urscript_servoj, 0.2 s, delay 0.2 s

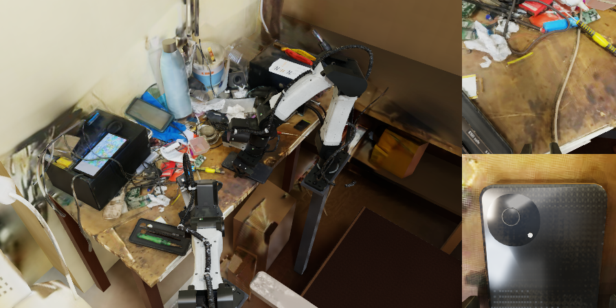R joints 41 86 41 -34 9 33, 219 -156 17, 25 2 -97, 12 -99 1, 93. L joints -50 48 25 -20 -12 -25, 198 129 110, 62 -42 -67, -41 -89 18, 12. Camera -270 593 1040, 40 -54 -74, -80 -60 0
servoj([0.7070, 1.5008, 0.7218, -0.5856, 0.1508, 0.5731]) # right
rq_move(2) # right
servoj([-0.8712, 0.8399, 0.4327, -0.3488, -0.2061, -0.4316]) # left
rq_move(221) # left

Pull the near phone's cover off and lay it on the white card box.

servoj([0.7079, 1.5018, 0.7141, -0.5772, 0.1464, 0.5611]) # right
rq_move(1) # right
servoj([-0.8434, 0.8622, 0.2388, 0.3755, 0.1253, -0.0116]) # left
rq_move(223) # left
